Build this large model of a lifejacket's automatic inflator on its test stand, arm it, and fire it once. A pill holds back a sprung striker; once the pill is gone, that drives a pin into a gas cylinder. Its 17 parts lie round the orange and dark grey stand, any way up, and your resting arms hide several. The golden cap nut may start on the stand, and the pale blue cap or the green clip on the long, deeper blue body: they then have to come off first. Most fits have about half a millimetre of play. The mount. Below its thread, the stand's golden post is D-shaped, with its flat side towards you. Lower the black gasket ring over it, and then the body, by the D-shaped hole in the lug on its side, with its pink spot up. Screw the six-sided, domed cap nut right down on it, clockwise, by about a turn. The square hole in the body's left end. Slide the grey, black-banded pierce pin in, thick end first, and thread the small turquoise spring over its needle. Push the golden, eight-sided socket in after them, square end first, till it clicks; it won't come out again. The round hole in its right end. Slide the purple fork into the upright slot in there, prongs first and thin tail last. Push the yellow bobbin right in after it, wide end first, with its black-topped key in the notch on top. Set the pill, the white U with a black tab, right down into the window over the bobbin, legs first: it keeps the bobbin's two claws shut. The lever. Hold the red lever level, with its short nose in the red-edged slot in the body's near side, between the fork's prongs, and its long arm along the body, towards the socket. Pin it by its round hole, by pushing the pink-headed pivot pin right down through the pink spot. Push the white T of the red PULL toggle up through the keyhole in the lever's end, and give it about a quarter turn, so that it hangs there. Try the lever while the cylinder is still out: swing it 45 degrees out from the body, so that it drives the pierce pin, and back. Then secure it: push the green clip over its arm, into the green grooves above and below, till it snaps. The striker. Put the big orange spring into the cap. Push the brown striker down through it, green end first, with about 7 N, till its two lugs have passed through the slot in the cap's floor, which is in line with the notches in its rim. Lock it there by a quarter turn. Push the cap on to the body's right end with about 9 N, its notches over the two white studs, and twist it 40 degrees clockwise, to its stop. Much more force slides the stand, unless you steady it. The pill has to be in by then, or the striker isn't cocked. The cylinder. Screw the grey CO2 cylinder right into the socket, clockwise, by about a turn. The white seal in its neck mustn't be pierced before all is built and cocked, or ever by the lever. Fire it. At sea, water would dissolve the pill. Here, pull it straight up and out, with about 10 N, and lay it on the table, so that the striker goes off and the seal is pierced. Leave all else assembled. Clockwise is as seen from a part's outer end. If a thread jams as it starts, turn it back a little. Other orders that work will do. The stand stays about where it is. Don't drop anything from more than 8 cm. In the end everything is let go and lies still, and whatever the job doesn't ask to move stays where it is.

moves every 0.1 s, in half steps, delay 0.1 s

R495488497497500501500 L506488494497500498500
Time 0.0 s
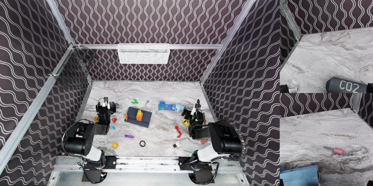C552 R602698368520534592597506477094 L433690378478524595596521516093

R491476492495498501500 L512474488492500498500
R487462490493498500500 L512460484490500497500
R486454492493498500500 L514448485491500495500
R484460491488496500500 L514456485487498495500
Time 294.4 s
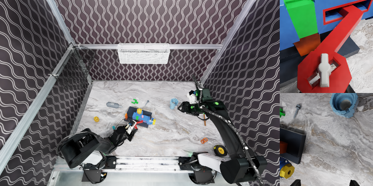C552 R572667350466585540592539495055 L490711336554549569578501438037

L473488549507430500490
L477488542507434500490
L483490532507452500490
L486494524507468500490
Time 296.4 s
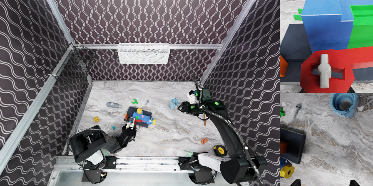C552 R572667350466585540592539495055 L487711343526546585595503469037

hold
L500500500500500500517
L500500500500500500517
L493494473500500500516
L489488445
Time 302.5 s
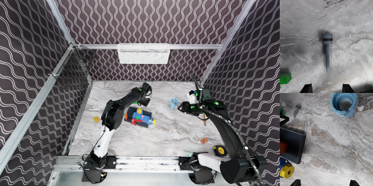C552 R572667350466585540592539495055 L510708387518594529583501444036

hold
hold
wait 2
L504518509
L508534514499500502500
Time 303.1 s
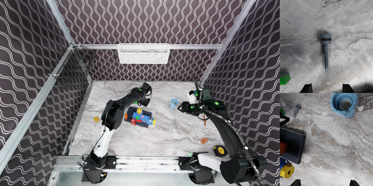C552 R572667350466585540592539495055 L510709387519594529583501444036

L510536515
L508534514
L508522514
L510514515
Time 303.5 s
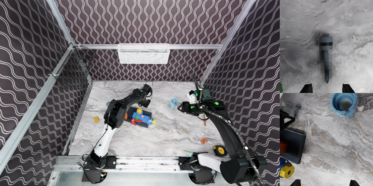C552 R572667350466585540592539495055 L510715389517595526583501444036

L510512515
L507508511
L506508510
L506508510
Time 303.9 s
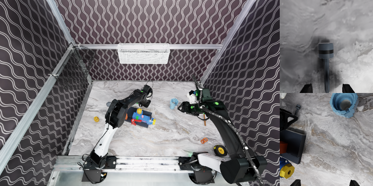C552 R572667350466585540592539495055 L512718390518595527583501444036

L506510510
L506512510
L503508506
L502502504
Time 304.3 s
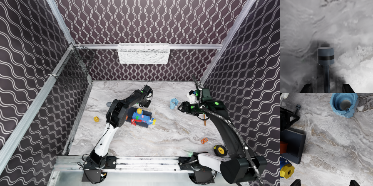C552 R572667350466585540592539495055 L512721391518595527583501444036

L502498504
hold
hold
hold
L502500501500500500464
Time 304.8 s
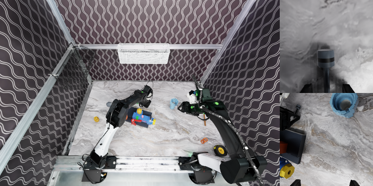C552 R572667350466585540592539495055 L512720391518594528583501444036

L500500500500500500464
L500500500500500500486
hold
hold
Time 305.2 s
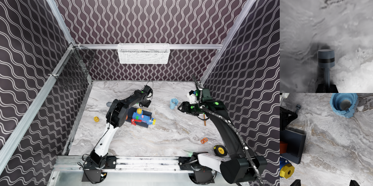C552 R572667350466585540592539495055 L512720391518594528583501444005

hold
L489466503500504500496
L479432504500508500496
L453420505499520502496
L432418502500532500496
L436426495500532500496
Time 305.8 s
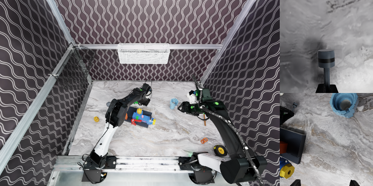C552 R572667350466585540592539495055 L507716394519595526579501438005

L435422485503540499496
L436428474503550499496
L454444468500542500496
L455444462498546499496
